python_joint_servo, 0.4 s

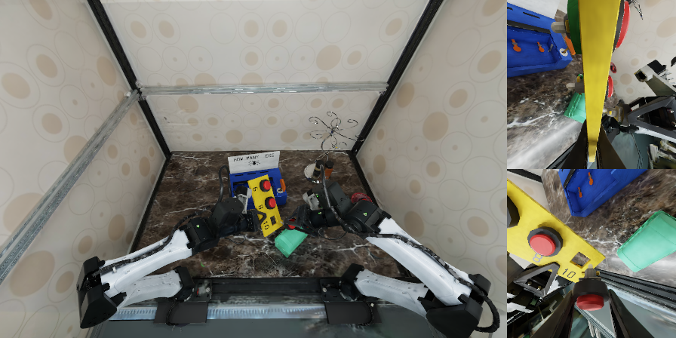R joints 41 57 60 -55 -21 62, 162 -88 245, 20 65 -74, -16 -72 -68, 44. L joints -56 60 47 -17 2 -51, 192 13 243, 47 -73 -50, -31 -67 68, 8. Camera -135 40 883, 65 1 -76, 0 -100 -1
right.servo_j([0.708, 0.998, 1.052, -0.954, -0.359, 1.079])
right.gripper.move(0.044)
left.servo_j([-0.974, 1.041, 0.812, -0.294, 0.029, -0.891])
left.gripper.move(0.008)

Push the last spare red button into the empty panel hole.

right.servo_j([0.724, 1.003, 1.018, -0.852, -0.395, 1.071])
right.gripper.move(0.031)
left.gripper.move(0.000)
